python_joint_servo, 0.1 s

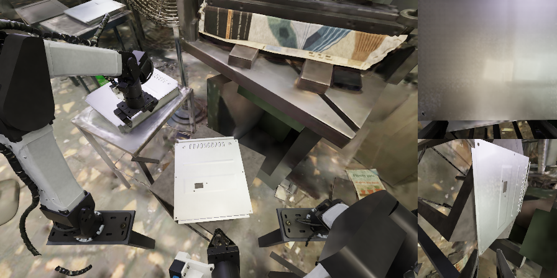R joints 122 118 68 -69 45 38, -31 -31 41, 78 8 -62, 61 6 79, 22. L joints -16 110 76 -51 -11 -66, 361 241 49, 13 16 -98, 77 -64 0, 92. Camera -84 -2 561, 56 -1 -83, -1 -100 1
right.servo_j([2.124, 2.063, 1.187, -1.204, 0.784, 0.663])
right.gripper.move(0.022)
left.servo_j([-0.271, 1.920, 1.321, -0.887, -0.190, -1.145])
left.gripper.move(0.092)

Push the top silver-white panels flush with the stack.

left.servo_j([-0.238, 1.960, 1.364, -0.882, -0.213, -1.092])
left.gripper.move(0.093)
